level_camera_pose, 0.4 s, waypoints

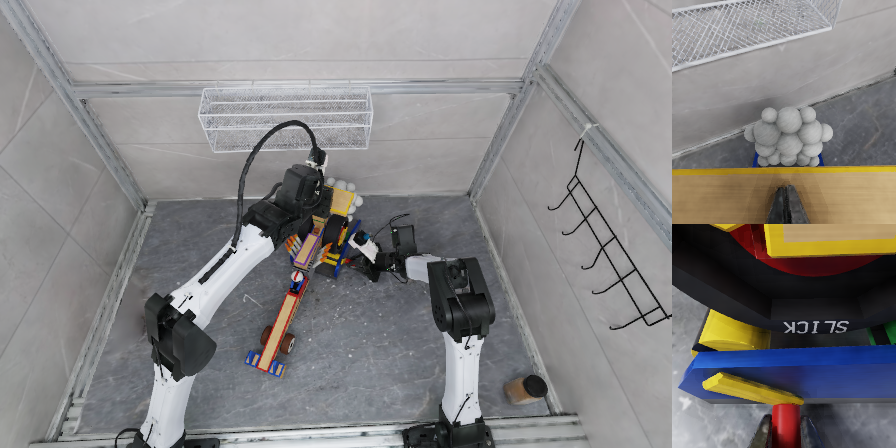R 64 888 540, -83 49 26, 35 11 93, 15. L -25 620 587, 28 48 83, 95 0 -33, 0. Camera 912, 2 79 61, 100 -2 0
R516722385417549526535511593015 L494655397528548583595500467000

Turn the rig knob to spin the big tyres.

R515727380418552525534509593000 L494657396528549582595501467000
